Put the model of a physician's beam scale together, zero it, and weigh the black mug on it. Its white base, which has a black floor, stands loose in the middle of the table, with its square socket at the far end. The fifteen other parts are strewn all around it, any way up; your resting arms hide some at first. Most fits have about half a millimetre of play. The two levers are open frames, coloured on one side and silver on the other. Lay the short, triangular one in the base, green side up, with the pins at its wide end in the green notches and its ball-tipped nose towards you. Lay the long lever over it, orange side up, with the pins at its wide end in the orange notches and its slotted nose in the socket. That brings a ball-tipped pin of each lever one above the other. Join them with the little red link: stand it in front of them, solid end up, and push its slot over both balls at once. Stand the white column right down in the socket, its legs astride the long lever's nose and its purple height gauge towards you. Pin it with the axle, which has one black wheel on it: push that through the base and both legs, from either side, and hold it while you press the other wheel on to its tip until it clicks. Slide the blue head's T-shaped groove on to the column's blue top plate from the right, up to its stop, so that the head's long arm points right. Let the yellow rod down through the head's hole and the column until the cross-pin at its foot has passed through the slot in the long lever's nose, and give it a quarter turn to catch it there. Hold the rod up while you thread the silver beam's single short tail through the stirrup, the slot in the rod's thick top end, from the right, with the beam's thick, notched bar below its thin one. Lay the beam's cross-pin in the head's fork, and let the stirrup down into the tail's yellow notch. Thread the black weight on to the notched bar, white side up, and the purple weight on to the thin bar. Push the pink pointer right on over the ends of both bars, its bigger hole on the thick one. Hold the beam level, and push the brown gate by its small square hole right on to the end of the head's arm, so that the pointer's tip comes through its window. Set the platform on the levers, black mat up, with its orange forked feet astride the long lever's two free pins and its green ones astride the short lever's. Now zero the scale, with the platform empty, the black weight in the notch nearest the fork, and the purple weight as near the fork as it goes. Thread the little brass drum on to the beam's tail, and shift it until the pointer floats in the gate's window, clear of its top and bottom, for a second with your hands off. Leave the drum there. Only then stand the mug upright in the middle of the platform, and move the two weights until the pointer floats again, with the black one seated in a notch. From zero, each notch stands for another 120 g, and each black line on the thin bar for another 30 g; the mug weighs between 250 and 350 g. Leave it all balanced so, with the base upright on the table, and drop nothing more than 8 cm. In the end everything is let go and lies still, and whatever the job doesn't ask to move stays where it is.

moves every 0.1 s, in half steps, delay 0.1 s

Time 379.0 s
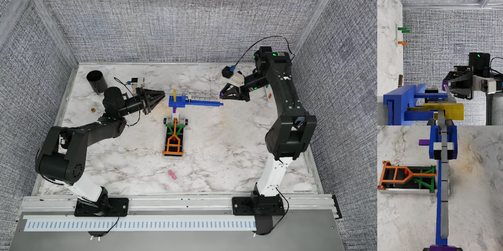C561 R535669382423563494498506600020 L481679385591501542500400503008

R497496502
R497496502
R496496500
R497498499
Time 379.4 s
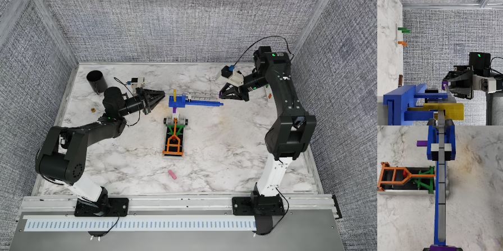C561 R535669382423563495498506600020 L481679385591501542500400503008

hold
hold
hold
hold
